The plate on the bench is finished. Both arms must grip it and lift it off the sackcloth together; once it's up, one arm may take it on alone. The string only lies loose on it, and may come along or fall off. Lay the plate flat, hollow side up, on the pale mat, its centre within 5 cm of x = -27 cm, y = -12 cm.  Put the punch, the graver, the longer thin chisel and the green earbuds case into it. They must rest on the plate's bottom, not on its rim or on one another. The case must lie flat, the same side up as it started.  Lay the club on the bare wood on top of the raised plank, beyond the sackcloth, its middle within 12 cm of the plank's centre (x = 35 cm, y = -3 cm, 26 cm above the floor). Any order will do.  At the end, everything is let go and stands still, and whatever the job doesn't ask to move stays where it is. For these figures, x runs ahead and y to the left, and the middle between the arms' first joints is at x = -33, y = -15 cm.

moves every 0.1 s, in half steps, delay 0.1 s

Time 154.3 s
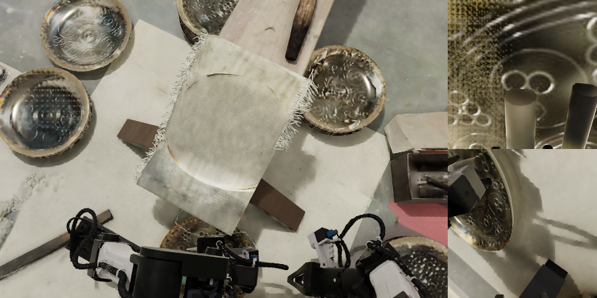C577 R538731223440579494578558478022 L491759240500598522506521402027

L490426497
L480402495
L461392490500502506500
L441394485503502512500
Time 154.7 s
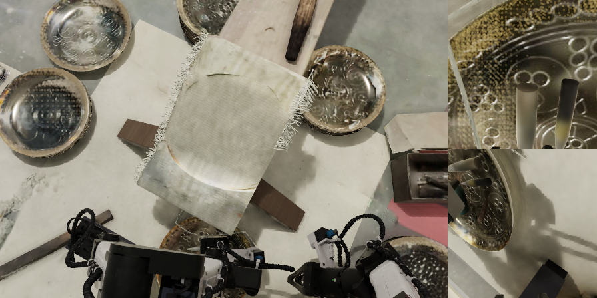C577 R538731223440579494578558478022 L495749239506598521507520402027

L429410482503502516500
L425424482503500516500
L437454492503496516500
L450476499503496514500
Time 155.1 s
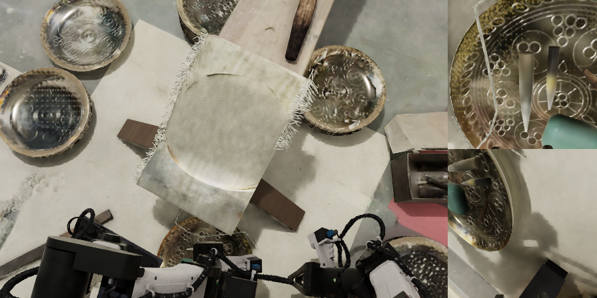C577 R538731223440579494578558478022 L491735237507598520504520402027

L460490500503496512500
L472492500502496508500
L478492499500498506500
L480492497
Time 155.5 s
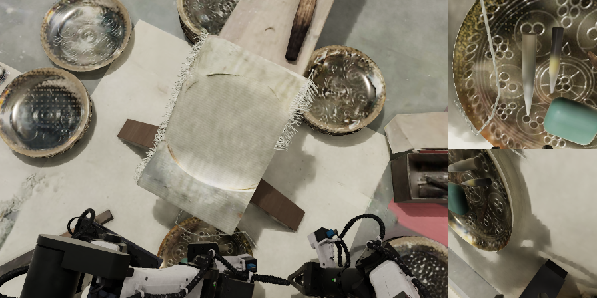C577 R538731223440579494578558478022 L488734237503598521505521402027

L484494497
L488496499
L490500501
L492502500
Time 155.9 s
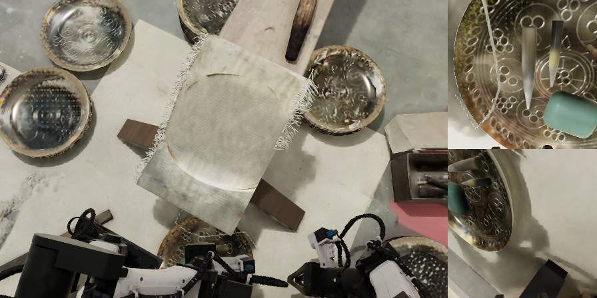C577 R538731223440579494578558478022 L486733236502598522505521402027

L494502500
hold
hold
hold
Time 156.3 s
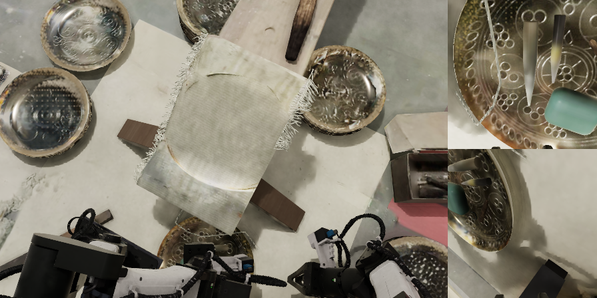C577 R538731223440579494578558478022 L485733237501598522505522402027

hold
hold
hold
hold
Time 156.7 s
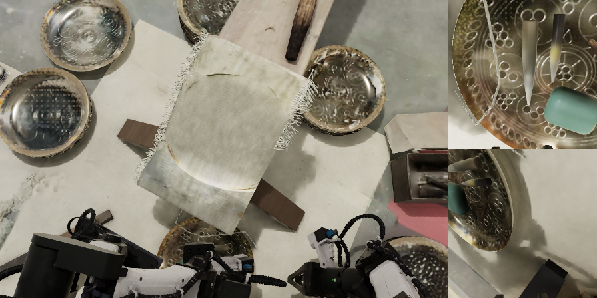C577 R538731223440579494578558478022 L485733236501598521505521402027

hold
hold
hold
hold
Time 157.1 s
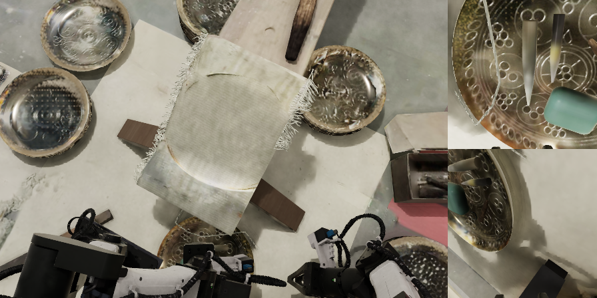C577 R538731223440579494578558478022 L485733236501598521505521402027

hold
hold
hold
hold
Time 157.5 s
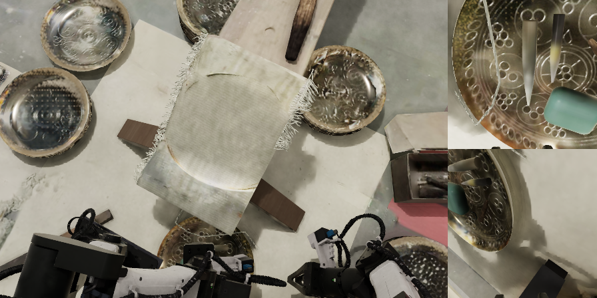C577 R538731223440579494578558478022 L485733236501598521505521402027

done
